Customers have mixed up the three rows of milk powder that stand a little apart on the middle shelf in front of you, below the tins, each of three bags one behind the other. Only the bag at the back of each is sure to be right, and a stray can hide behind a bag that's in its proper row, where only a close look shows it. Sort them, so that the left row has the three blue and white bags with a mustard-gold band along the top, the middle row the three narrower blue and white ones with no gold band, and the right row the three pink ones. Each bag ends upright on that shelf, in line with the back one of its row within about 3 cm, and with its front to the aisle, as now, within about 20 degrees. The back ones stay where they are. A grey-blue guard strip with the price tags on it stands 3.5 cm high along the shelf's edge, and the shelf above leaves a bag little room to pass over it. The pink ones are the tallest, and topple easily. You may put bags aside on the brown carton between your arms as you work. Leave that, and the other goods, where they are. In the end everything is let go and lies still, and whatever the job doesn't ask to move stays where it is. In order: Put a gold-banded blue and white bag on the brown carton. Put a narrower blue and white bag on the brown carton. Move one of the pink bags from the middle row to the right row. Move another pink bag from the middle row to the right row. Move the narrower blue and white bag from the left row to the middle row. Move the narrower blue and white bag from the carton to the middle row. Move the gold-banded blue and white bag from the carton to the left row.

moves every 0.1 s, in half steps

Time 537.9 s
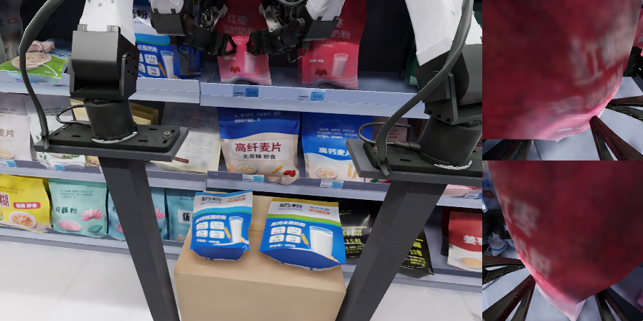C534 R511543472449532580584499554077 L491544474566533567571501430072

R422396371540478510500 L574426365534524489500
R422404369540476510500 L580436360532528489500
R420422375532472509500 L584456366522532489500
R418428408522472507500 L584464396512532491505
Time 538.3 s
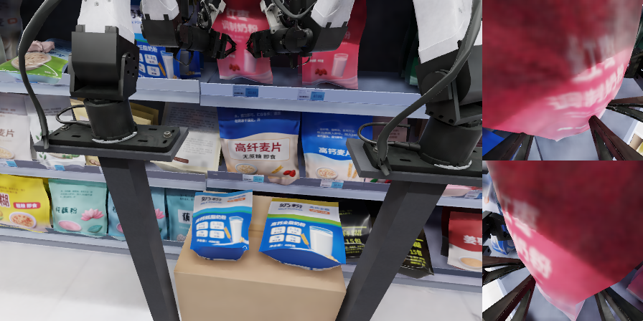C534 R511540459450521584584491553077 L490540461565521573573511432071

R419426431518472507500 L583460422508534492500
R418418448518472509500 L583452438508534492500
R418416450519470511500 L583450440510536492500
R418418450517470511500 L583450440510536494500
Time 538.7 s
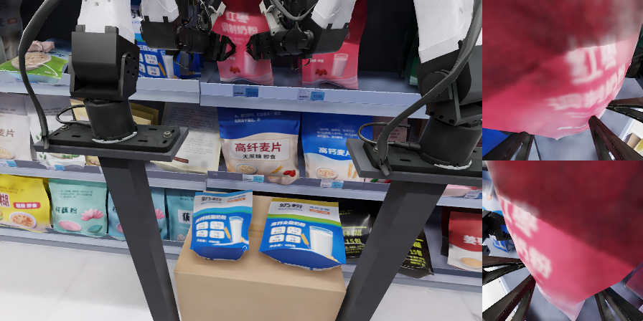C534 R511540458450521584584490553077 L490541460564522573573510433070

R418420450517470511500 L583452440508536494500
R418420450517470511500 L583452440508536494500
R418422450517470511500 L583454440508536494500
R418422450517470511500 L583454440508536492500
R418422450517470511500 L583454440508536492500
R415422430523468511500 L582468418512538491500
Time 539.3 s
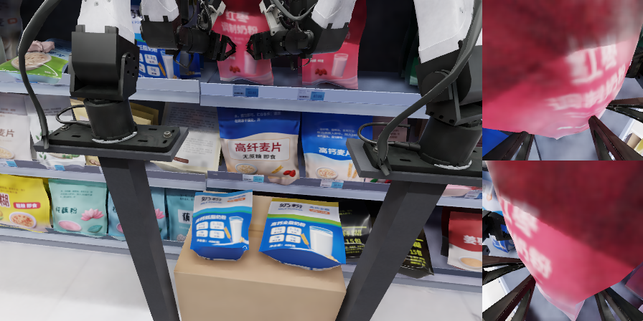C534 R511539458450520584584489553077 L490540460564521574574511433070

R410420412528466511500 L582480398516542491500
R405434384534462507500 L585482376522546491500
R402450368536460502500 L588486364526550493500
R402422366530458503500 L586462358518552495500
